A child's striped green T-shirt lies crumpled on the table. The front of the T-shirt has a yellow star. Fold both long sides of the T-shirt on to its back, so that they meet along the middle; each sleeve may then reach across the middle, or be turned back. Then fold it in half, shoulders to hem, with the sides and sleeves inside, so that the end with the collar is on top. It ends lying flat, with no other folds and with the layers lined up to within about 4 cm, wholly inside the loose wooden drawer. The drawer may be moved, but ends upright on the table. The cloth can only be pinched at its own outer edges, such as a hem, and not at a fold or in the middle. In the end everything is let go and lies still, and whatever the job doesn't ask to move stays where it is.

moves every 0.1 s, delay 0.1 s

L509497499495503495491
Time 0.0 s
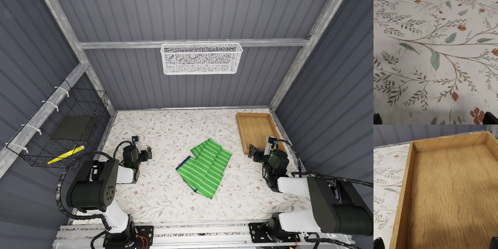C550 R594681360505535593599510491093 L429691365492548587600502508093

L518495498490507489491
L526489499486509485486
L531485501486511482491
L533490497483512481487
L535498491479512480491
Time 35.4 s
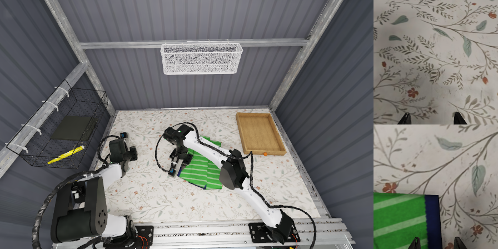C550 R486693333489597477407499537031 L418685358488565575599502515040

R502512496500496499500
R501514496500497499500
R498508500501497501500
R496506501502498502500
R497504500502498501500
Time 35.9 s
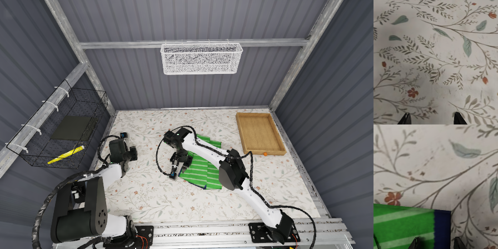C550 R487698332492596474406501534031 L418685358488565575599502515040

R497503499
R497502500
R498502500
R498502500
R498502500
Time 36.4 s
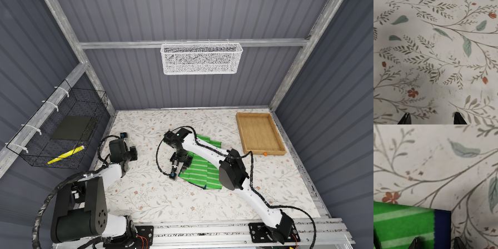C550 R487698332492596475406501534031 L418685358488565575599502515040

R498502499
R498502499
R499502499
R500502499
R500502499
R500502500
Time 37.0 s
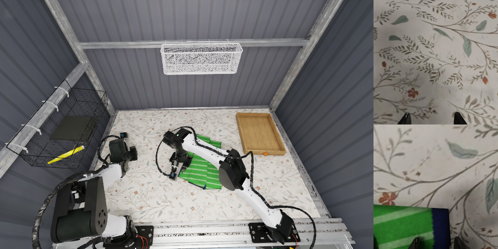C550 R486698332491597476406500533031 L418685358488565575599502515040

R501502500
hold
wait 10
R500501500500500500469
R500501499500500500469
R501502499499500500488
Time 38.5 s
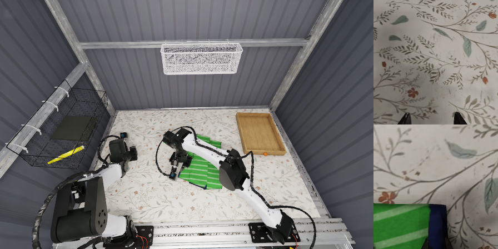C550 R486698332491597476405499533012 L418685358488565575599502515040

R501502499499500500489
R500501499499500500489
R500501499499500500489
R500501499
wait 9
R503492499498502507490
R505483499497503515490
R505473500497504521490
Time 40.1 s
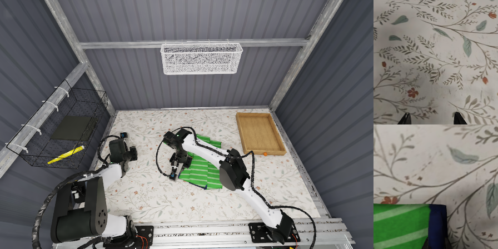C550 R487698329490596473405499533011 L418685358488565575599502515040

R500463509500505527490
R494451513502507531490
R492442510503508533490
R491433509504510534490
R491429508505512533490
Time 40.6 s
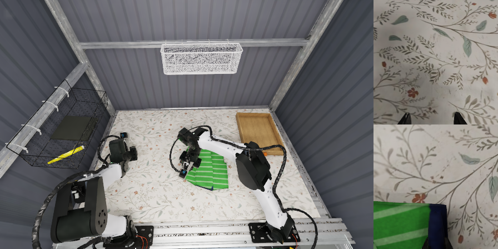C550 R493691329466589468411481541011 L418685358488565575599502515040

R492426509504514532490
R492425509504516530490
R493423509503518529490
R495421509503519528490
R496419509502520527490
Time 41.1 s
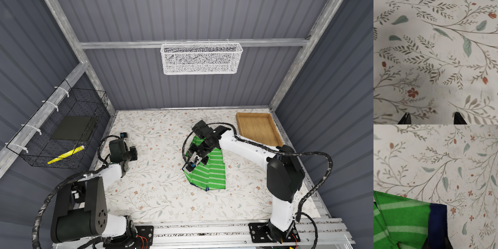C550 R495672329438576479429457555011 L418685358488565575599502515040

R496417509502521527490
R496416509501522525490
R497415509501522525490
R499414510501523524490
R501415511501524523490
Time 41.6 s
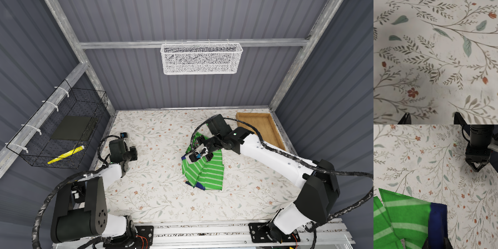C550 R496649330420560496456445571011 L418685358488565575599502515040

R503416512502526521490
R505417513503527520490
R507417513504528519490
R506413512506529519490
R504425510507522517490
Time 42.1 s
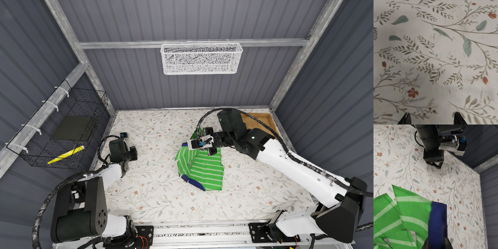C550 R498630333415549519485444581011 L418685358488565575599502515040

R507418511508523517490
R511413512508525518490
R510421509509520516490
R514416506508522517490
R518414506506525516490
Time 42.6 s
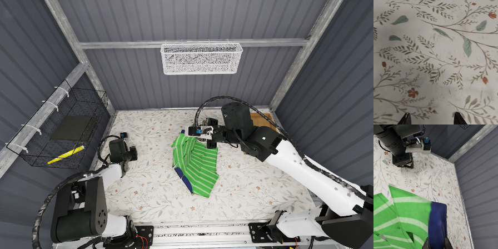C550 R499615336419543539508442581011 L418685358488565575599502515040

R516423504506521515490
R519420506506522516490
R521426510503525514490
R518437508503521512490
R514449506504516512490
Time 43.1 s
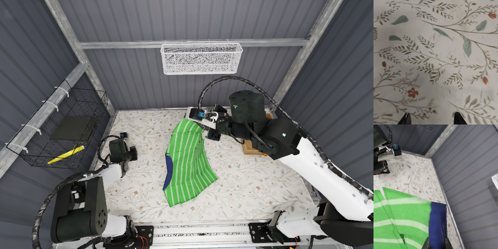C550 R502596337426538556528442576011 L418685358488565575599502515040

R514467504504511510490
R510471504504508510490
R507467502506506511490
R506464502507505512490
R505464501508504511490
